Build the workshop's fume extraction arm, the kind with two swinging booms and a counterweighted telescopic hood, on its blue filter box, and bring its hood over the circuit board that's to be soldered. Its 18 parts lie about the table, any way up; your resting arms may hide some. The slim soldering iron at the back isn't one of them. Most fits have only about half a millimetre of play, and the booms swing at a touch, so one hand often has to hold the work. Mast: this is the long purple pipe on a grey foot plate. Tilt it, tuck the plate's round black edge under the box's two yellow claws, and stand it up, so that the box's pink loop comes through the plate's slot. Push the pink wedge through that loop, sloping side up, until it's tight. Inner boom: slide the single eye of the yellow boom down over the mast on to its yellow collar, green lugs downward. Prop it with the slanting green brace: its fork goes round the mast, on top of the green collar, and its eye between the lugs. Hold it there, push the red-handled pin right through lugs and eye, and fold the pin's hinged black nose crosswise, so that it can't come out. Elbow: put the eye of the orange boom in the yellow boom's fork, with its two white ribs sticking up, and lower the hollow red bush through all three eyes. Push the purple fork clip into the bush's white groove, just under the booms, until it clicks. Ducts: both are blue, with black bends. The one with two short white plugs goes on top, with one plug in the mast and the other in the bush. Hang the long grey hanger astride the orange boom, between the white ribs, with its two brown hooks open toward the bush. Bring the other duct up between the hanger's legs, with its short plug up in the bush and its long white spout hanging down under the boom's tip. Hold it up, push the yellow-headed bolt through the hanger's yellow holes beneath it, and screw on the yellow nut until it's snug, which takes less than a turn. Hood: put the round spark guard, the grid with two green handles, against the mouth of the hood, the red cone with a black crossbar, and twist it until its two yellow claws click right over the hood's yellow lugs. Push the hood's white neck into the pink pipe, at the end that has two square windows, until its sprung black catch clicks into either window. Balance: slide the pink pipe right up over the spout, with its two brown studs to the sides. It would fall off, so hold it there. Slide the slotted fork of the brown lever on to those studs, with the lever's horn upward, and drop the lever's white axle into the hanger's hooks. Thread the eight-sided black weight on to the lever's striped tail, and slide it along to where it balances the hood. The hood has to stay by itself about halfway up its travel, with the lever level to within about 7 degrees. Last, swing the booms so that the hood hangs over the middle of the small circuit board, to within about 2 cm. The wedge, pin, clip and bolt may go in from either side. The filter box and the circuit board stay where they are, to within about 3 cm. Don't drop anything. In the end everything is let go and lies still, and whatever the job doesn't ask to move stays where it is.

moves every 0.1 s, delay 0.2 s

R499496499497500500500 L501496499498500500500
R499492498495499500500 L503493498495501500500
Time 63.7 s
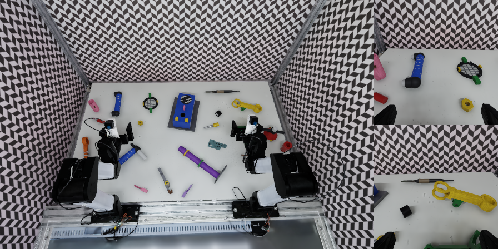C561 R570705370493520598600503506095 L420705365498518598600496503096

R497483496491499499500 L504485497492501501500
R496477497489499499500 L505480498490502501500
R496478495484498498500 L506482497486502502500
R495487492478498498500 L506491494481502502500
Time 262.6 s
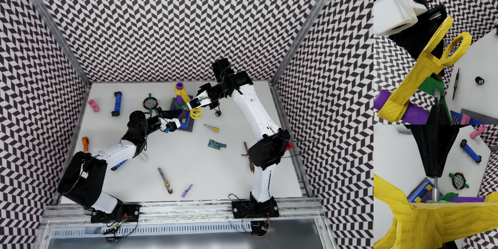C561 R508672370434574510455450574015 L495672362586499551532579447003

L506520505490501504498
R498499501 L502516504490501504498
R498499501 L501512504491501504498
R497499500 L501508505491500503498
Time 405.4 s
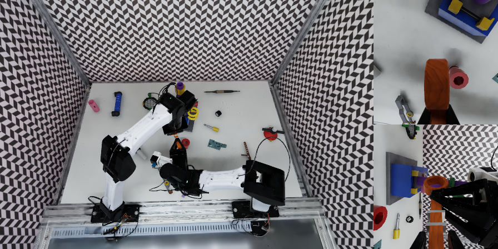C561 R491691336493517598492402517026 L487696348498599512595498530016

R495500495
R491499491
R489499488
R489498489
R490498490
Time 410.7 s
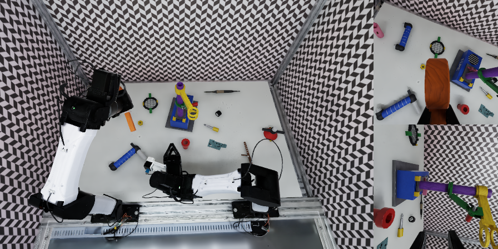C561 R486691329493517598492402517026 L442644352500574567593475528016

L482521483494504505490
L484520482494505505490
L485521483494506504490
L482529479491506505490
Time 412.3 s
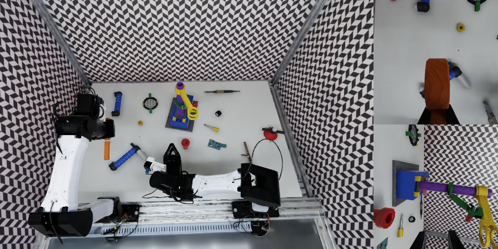C561 R485691329493518598492402517026 L421675337496591540599499513016

L497502513505506500490
L497503513505506500490
L498502512505505500490
L499501510504504499490
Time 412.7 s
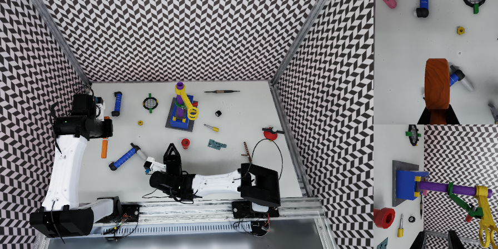C561 R485691329493517598492402517026 L420675339497591542600499508016

L500500508503502499490
L501500507503501499490
L501499507503501499490
L501499506504501499490
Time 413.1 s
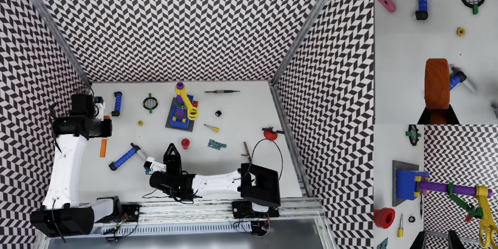C561 R485691329493517598492402517026 L419676340498590543600500504016

L501499505503501499490
L501500503
L500498501
hold
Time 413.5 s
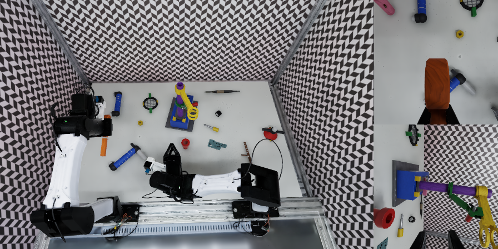C561 R485691329493517598492402517026 L419676342499589545600499503016

hold
hold
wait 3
R503504503496499503535
R506507506492498506535
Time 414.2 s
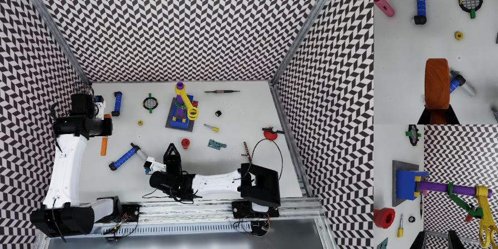C561 R485691329493517598492402517026 L419676342500589546600499503016

R511511508486497510519
R516511510481497513500
R520510510478497515500
R521513509476497516500
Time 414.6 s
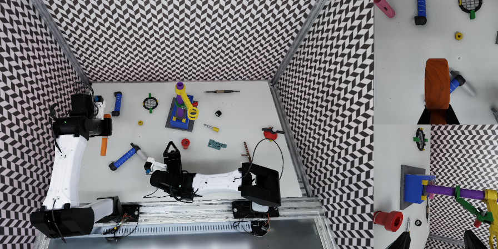C561 R485694329489523597495403522061 L419676342499589546600499503016

R520518506475496515500
R520524504474495514500
R520525503474494514500
R518524502475493515500
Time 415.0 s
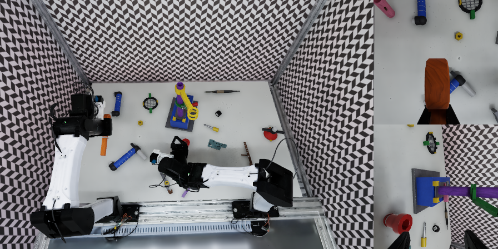C561 R489695335481542589511411545062 L419676342499589546600499503016

R516521501475493516500
R514520500475492516500
R512519499475492517500
R512519498475491517500
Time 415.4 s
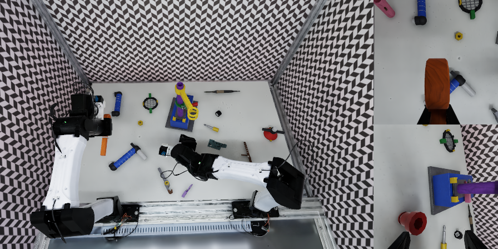C561 R495701339471558576519426564062 L419676342499589546600499503016

R512519496474491517500
R511518495474491517500
R511517493474491518500
R511517491473491517500
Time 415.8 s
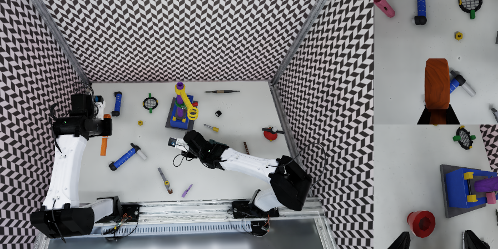C561 R499706343458569560526446580062 L419676342499589546600499503016

R510517489474491516500
R508517488476492514500
R505517487478492512500
R502512486484494509500
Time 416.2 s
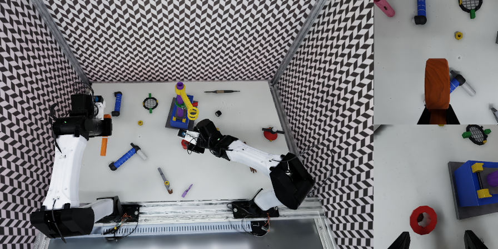C561 R503708346447572544529466590062 L419676342499589546600499503016

R501508489486495508500
R502506491487495508500
R505508494486496508500
R507507496487496508500
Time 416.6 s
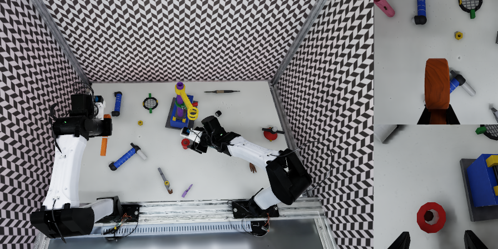C561 R504712345438573529526484595062 L419676342499589546600499503016

R504504495488496508500
R502501494491496506500
R500500493494496504500
R500499492495497503500
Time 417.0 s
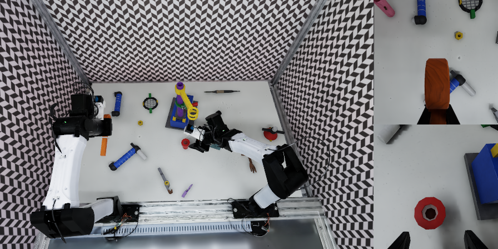C561 R506715346433571522526495596062 L419676342499589546600499503016

R501500493496498502500
R502500494496498501500
R502501495496498501500
R502500496497499501500
